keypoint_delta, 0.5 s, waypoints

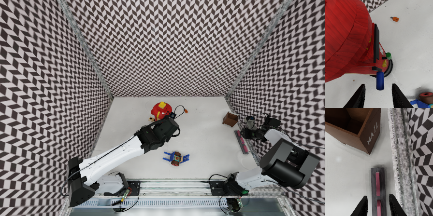R 570 728 356, 3 87 49, 100 -1 -3, 33. L 10 570 319, 16 69 71, 85 26 -45, 39. Camera 797, -1 78 63, 100 1 0

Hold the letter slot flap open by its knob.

R500500500504500500495500500 L504509508497500501505502497
